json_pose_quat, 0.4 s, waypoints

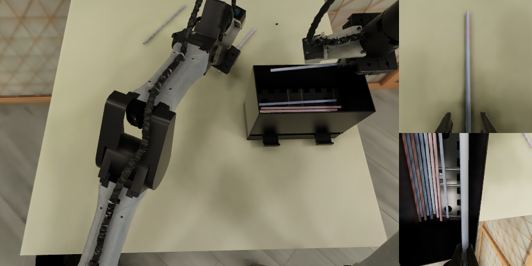R 419 -259 212, 25 3 -97, 97 3 25, 5. L 583 -66 32, 50 -40 -77, -62 -79 1, 30. Camera 101 44 654, 38 -4 -92, -5 -100 2
{"right": {"position": [0.419, -0.259, 0.212], "rotation": [0.080, 0.691, 0.712, 0.096], "gripper": 0.005}, "left": {"position": [0.583, -0.066, 0.032], "rotation": [0.117, 0.889, -0.306, 0.321], "gripper": 0.030}}

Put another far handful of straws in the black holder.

{"right": {"rotation": [0.080, 0.691, 0.712, 0.097], "gripper": 0.003}, "left": {"position": [0.581, -0.068, 0.006], "rotation": [0.112, 0.894, -0.308, 0.305], "gripper": 0.031}}
